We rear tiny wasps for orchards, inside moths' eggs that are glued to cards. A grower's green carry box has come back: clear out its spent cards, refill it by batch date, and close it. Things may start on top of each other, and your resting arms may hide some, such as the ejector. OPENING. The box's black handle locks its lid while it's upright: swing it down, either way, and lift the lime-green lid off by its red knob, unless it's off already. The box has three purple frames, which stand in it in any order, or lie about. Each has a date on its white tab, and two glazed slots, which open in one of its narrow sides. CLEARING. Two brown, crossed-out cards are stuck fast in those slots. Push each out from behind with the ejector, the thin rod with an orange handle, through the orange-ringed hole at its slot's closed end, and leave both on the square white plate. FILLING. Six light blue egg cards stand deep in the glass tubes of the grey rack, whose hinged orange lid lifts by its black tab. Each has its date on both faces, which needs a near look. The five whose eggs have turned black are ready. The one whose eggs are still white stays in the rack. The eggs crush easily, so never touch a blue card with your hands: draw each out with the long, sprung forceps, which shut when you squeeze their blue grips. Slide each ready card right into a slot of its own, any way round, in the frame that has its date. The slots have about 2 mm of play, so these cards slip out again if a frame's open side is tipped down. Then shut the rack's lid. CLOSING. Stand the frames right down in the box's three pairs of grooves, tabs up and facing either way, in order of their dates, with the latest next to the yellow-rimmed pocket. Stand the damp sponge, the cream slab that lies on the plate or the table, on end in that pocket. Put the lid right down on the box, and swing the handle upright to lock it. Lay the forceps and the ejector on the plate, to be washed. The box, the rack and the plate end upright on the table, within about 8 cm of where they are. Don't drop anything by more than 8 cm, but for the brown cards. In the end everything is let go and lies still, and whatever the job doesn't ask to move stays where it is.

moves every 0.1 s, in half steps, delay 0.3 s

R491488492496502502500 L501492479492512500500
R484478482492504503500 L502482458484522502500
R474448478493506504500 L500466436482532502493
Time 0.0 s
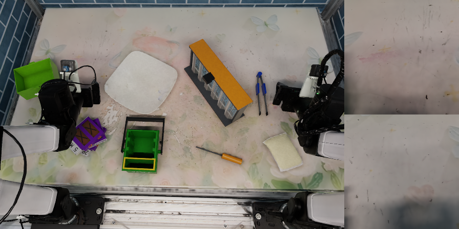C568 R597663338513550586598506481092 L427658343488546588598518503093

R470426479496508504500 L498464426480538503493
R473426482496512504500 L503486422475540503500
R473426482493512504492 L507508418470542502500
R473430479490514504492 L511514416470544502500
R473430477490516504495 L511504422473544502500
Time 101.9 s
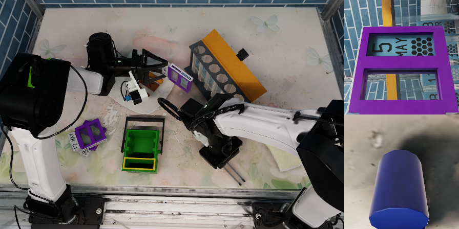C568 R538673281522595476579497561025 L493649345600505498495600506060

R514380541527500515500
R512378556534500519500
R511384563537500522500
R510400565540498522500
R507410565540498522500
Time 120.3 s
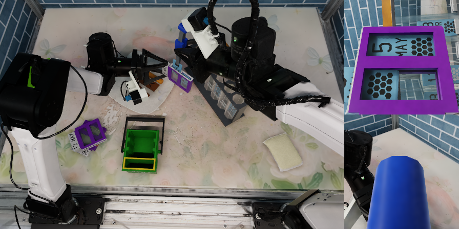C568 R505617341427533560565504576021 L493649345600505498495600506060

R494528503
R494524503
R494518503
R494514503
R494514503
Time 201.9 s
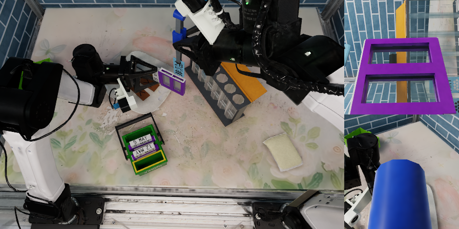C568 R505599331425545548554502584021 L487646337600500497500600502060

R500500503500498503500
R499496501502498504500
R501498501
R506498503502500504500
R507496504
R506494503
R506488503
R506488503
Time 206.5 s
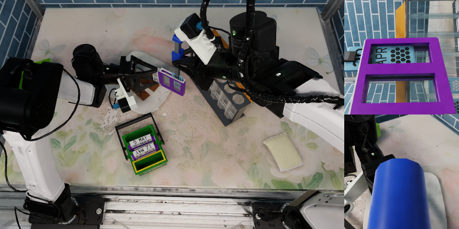C568 R504616332423545546553504585021 L487646337600500497500600502060

hold
hold
hold
hold
hold
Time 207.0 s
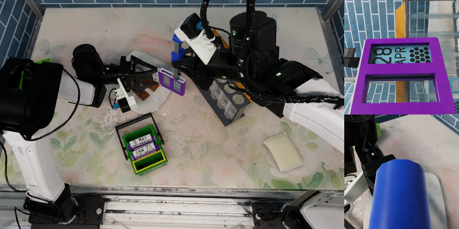C568 R504616332423545546553504585025 L487646337600500497500600502060

R501490499497500497500
R503478494493500496500
R503458497
R500436500
R500424506504502501500
R502422510506504503500
R509440528509512505500
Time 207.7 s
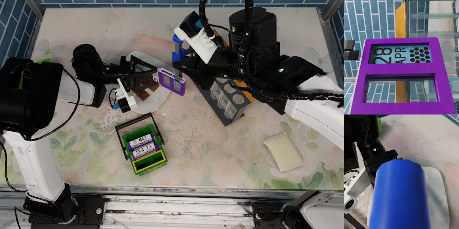C568 R504613331424548544553506584025 L487646337600500497500600502060

R519458546510522507500
R534488569510532507500
R541496587513540507500
R540500583514538508500
R543510583513540507500
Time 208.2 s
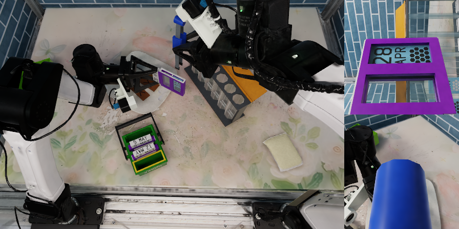C568 R506606336426546550558505581025 L487646337600500497500600502060

R546512583513542507500
R544508578514540508500
R545508580514540508500
R548510582514540508500
R541504576513536507500
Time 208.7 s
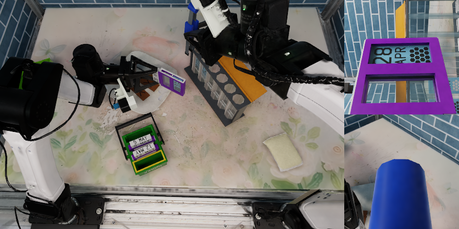C568 R514611349439543566575504566025 L487646337600500497500600502060

R537510566513532507500
R531512555513526507500
R522502541513520507500
R516506529511514505500
R510504521511510505500
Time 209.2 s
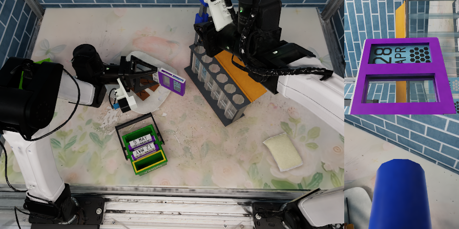C568 R520618360451541577585504552025 L487646337600500497500600502060

R507504515510508504500
R507506513509506503500
R507504513509506503500
R509502511509506503500
R507502510507506501500
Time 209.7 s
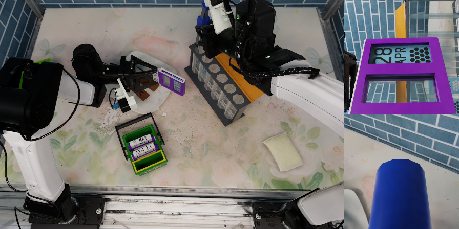C568 R521623363453541579587505549025 L487646337600500497500600502060

R507504510507506501500
R507504510507506501500
R507502510507506501500
R507496510507506501500
R507490510507506501500
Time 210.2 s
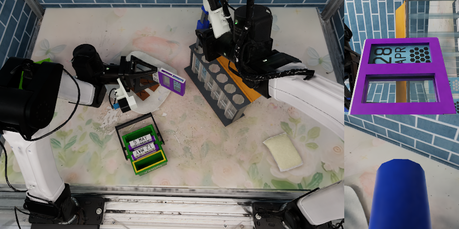C568 R521626363454541578587505549025 L487646337600500497500600502060

R506486511509504503500
R506486511509504503500
R504488510509504503500
R504490507507504501500
R504494504
